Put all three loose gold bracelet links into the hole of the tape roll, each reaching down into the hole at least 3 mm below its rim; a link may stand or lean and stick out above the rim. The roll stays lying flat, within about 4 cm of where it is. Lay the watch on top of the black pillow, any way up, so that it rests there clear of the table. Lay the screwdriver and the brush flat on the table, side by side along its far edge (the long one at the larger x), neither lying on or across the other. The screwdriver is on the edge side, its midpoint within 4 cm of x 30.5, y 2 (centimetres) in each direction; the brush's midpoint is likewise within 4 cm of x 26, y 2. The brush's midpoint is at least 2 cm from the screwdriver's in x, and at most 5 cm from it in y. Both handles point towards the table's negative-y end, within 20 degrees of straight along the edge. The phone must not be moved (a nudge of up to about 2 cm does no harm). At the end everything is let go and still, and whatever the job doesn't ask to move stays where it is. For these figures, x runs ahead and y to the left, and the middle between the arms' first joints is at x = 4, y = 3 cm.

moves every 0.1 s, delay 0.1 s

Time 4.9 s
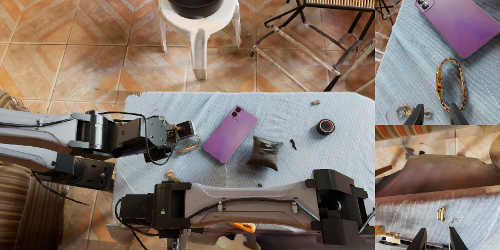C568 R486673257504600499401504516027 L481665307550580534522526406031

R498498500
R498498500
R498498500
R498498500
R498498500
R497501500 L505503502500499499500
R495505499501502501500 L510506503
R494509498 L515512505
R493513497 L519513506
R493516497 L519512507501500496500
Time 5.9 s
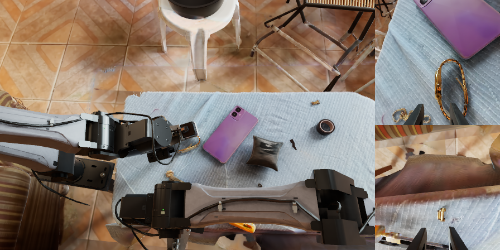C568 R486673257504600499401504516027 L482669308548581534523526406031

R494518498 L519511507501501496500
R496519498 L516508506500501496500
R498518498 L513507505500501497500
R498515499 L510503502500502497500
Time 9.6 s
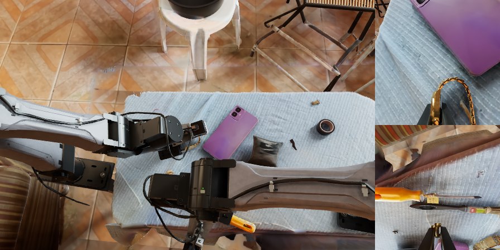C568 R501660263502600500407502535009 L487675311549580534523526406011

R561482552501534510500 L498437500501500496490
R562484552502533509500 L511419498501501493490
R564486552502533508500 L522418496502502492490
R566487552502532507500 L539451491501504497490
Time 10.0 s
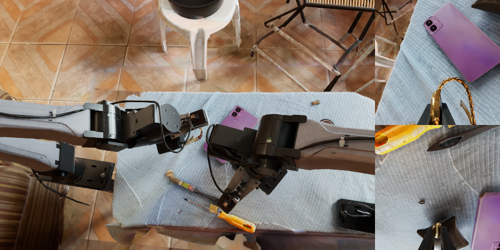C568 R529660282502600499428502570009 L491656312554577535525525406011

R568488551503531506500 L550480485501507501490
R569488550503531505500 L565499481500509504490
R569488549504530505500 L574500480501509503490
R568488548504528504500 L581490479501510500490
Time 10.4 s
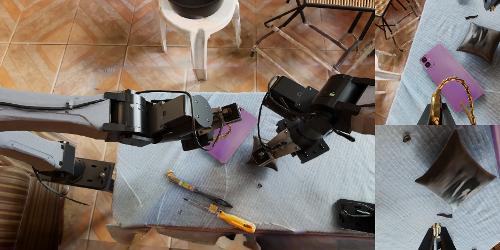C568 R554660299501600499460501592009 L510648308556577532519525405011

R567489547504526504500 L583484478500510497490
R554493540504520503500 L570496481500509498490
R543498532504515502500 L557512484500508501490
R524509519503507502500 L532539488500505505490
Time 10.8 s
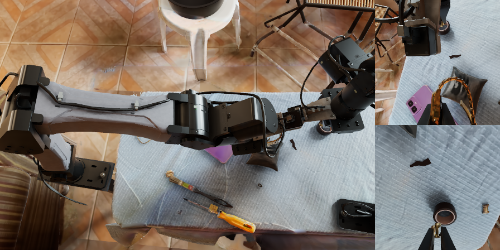C568 R576660314500600500493500600009 L537645304560575528513526404011

R511519511501502501500 L516557490500504508490
R504526505499499500500 L503549492500503507490
R502526504498499500500 L502534493500502503490
R501516505 L501516493
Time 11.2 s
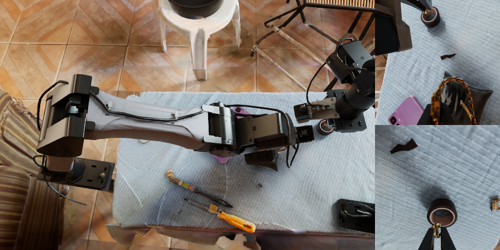C568 R580667315501600498498502600009 L542659302554580527508527404011

R501507505 L502508494
R501499506502499502500 L502508494
R501496506 L501508494
R501495505 L500508494
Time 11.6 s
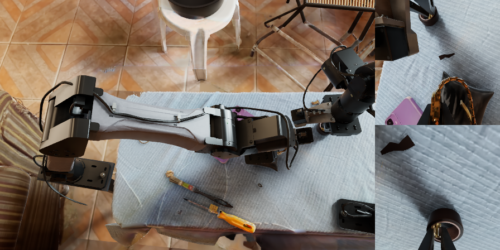C568 R580673314502600496498504600009 L542661302554580527508527404011

R500495505 L500509494
R501495505 L500507495
R500495504 L501503497
R499495504 L501501499
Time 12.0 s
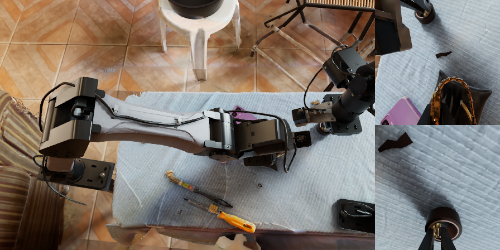C568 R581673315502600496498504600009 L542663301554580526507527404011

R498495503
R498495503
R498495503
R499496501
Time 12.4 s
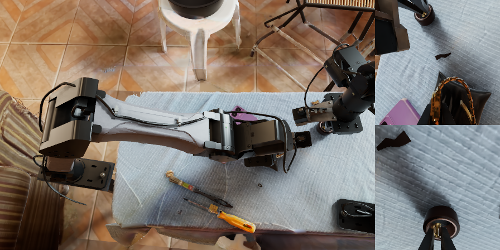C568 R581672315501600497497503600009 L542663301555579526507527404011

R499498500
R500499498
R500499498
R500499499
R500499498
R500499498
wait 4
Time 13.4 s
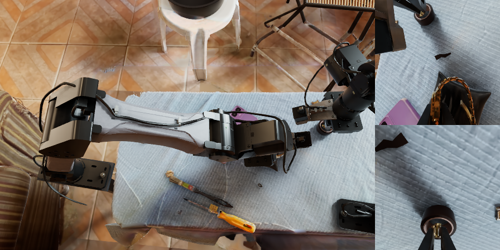C568 R581672316501600498497502600009 L542663301555579526507527404011

hold
hold
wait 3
R500500499500500500518 L499500500
R500500499500500500518 L498500499
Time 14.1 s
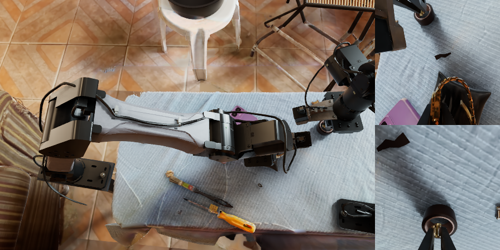C568 R581671316501600498497502600012 L542663301555579526507527404011

R500494499500500500511 L496502499
R500488500501500500500 L495503499
R498476504503498501500 L499504500
R497467510506496502500 L505502502
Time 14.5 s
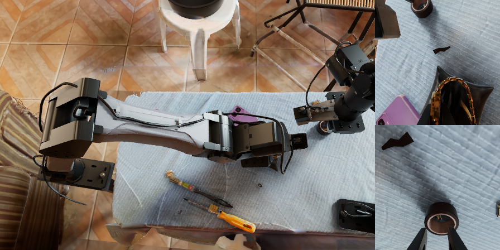C568 R581671315501600497497503600026 L541665301553581526506527404011

R496472523506489502500 L508501502500501497490
R496484532504482500500 L509503503
R496497545501476498500 L508504504
R495508552498473497500 L507504504
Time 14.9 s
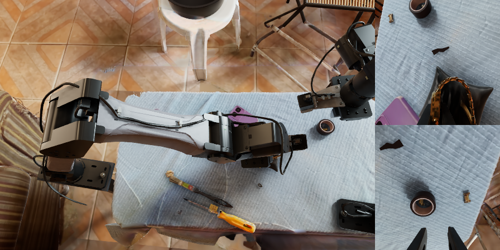C568 R580660321498600506491494599026 L541666301554581525505527404011

R497525542495477496500 L506502503
R499538529493483497500 L505500503
R500537512493489497500 L505500503
R500530508496494498500 L505500503
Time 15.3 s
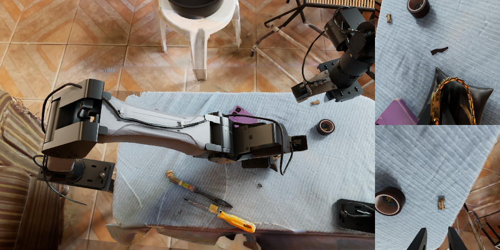C568 R579666334500600499469501595026 L541667300554581525505527404011

R498517509500497500500 L505500503
R498512509 L504500503
R498511508 L504499503
R499511507 L503499503
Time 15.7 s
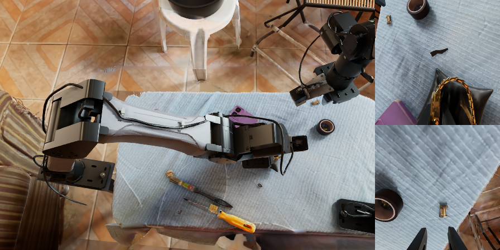C568 R579669334501600497467503594026 L542667300554580525505527404011

R499511507 L502500503
R499510506 L502500502
R499507504 L501500502
R499503502
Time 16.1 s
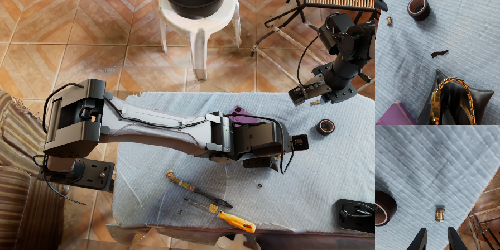C568 R579671336501600497466503594026 L542667301555580525505526404011

hold
hold
hold
hold
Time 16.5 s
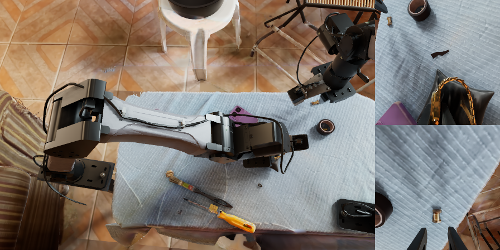C568 R579672336501600498466502594026 L543667301555580525505526404011

R500504500500501500500 L500500501500499500518
R500507501500502500500 L500500501500499500518
R500512500500503500500 L497491499500499500515
R501515499500504500500 L494481497
R502515497499504500500 L484450491500500496500
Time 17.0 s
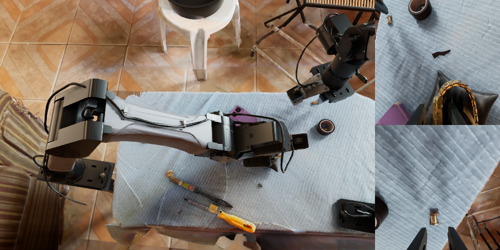C568 R578673337501600498466502594026 L543668301555580525506526404028

R501513498499504500500 L474421486499500493500
R501509499500503500500 L470422483499502494500
R501506498500503500500 L469438482498503497500
R501504497499503500500 L457476475497509509500
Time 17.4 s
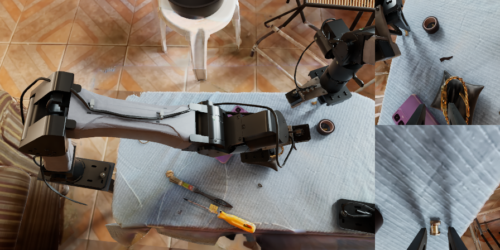C568 R579677337501600498466502594026 L540650301561575525507526404028

R501503497499503499500 L444507470496513521500
R501502497499503499500 L426515463495519530500
R501502497499503499500 L413510457494522533500
R501502497 L406503454493524534500
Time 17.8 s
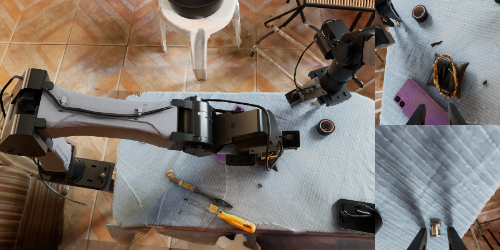C568 R579677337501600498467502594026 L529650295551584517495523403028

R501502497 L402502454493524535500
R501502498 L405504456494522535500
R501502498 L408505459496520535500
R501502498 L424512466497516529500
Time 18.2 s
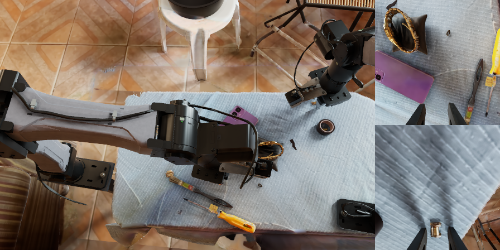C568 R579677337501600498469502595026 L510651283528596504470513406028

R501501498 L438516473498512523500
R501502498 L454529483499508518500
R501501498 L463541489499505515500
R501502498 L470548493500504513500
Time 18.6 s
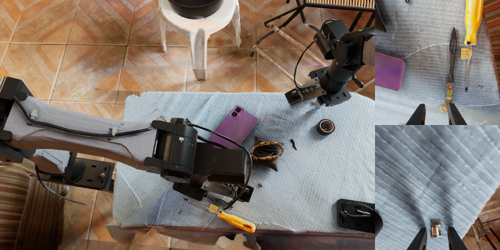C568 R579677337501600498469502595026 L498657276511599501459505409028

R501502498 L476552494500503512500
R501501498 L479540493500503510500
R501501498 L479527493499503508500
R501502498 L481512493499503505500
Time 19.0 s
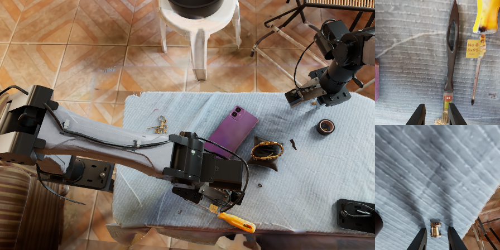C568 R579677337501600498469502595026 L495671277503600501458503409028

R501501498 L480506493499503505500
R501502498 L480504493499503506500
R501502498 L479503493499503507500
R501501498 L479503494499503507500
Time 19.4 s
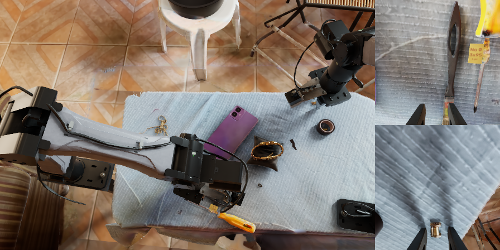C568 R579677337500600498469502595026 L495672276504600501458503409028

R501501498 L478503494499503507500
R501502498 L479503495500503507500
R501502498 L484500497500502505500
R501501498 L490497499500501503500
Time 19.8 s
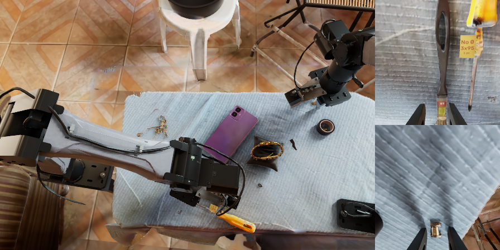C568 R579677337500600498469502595026 L492674275500600501456501410028

R501501498 L494496501
R501502498 L497496501
R501502498 L499496501
R501502498 L500496501
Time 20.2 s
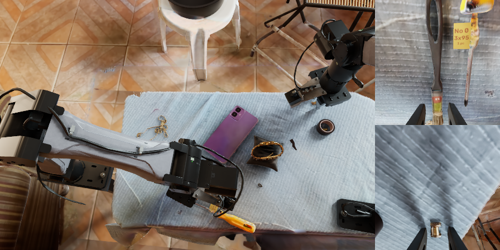C568 R579677337500600498469502595026 L490674275497600501455499411028

R501502498 L501496500
R502502498 L501498500
R501501498
R501501498
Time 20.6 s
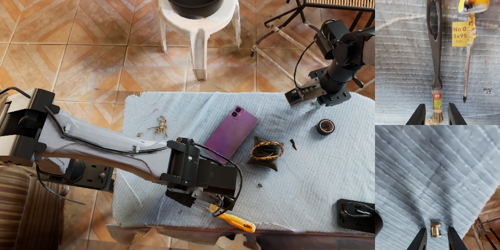C568 R579677337500600498469502595026 L490673275498600500455500411028

R501501498
R501502498 L502504500
R501501498 L503507500500499499500
R501501498 L503511499
R502502498 L504514499
R501502498 L506515499
R501501498 L506515498
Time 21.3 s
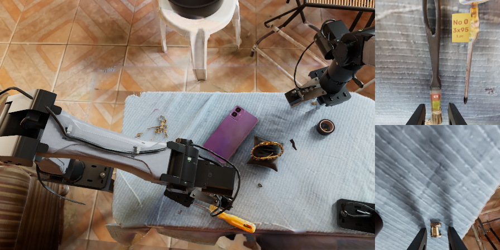C568 R579677337500600498469502595026 L488675275497600501455499411028

R501502498 L507513498
R501502498 L507511498
R501502498 L507509498
R501501498 L506509499
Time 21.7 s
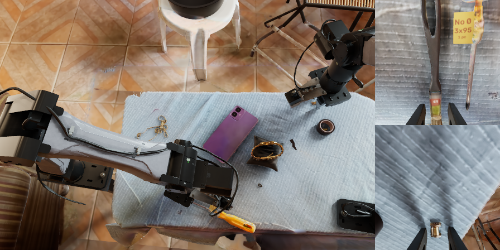C568 R579677337500600498469502595026 L488677275498600500455499411028

R501502498 L505508499
R502502498 L505508499
R501502498 L504508499
R501502498 L502507499
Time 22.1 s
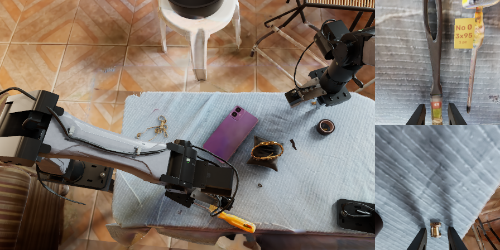C568 R579677337500600498470502595026 L489677275500600500455500411028

R501501498 L501506499
R501502498 L500504500
R501502498
R501501498
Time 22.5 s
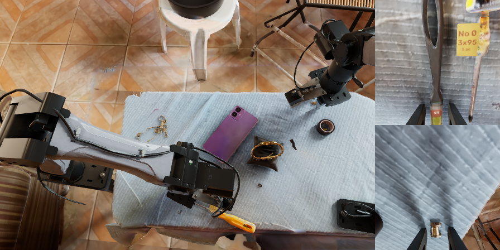C568 R579677337500600498470502595026 L490679274499600500456500410028

R501501498
R501501498
R501502498500499499481 L499500500500500501480
R501501498500499499481 L499500500500500501480
R502502497499499499491 L500499500500500501490
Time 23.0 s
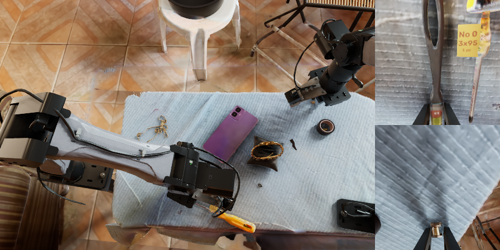C568 R578677337500600499470501595016 L490679274499600500456500410018

R503501495 L500499500500500501495
R503501496 L500499500500500501495
R502501495 L500499500500500501495
R502501495
R502501495 L499499500
R503499494497499499500 L498497501
